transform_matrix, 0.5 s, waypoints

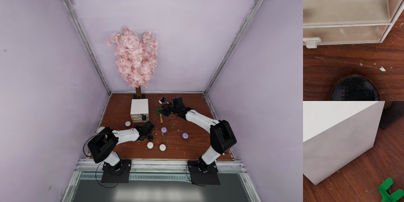R 386 -21 175, 45 69 -57, 83 -55 0, 47. L 278 123 49, 65 3 -76, 2 -100 -2, 70. Camera -116 50 876, 64 2 -77, 1 -100 -1
right matrix: 0.313 0.835 0.452 0.386 0.476 -0.550 0.686 -0.021 0.822 0.000 -0.570 0.175; gripper: 0.047
left matrix: 0.760 0.019 0.650 0.278 0.000 -1.000 0.030 0.123 0.650 -0.023 -0.760 0.049; gripper: 0.070

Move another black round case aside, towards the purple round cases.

right matrix: 0.312 0.835 0.453 0.386 0.475 -0.551 0.686 -0.021 0.822 0.001 -0.569 0.175; gripper: 0.046
left matrix: 0.766 0.006 0.643 0.288 0.000 -1.000 0.009 0.121 0.643 -0.007 -0.766 0.018; gripper: 0.071
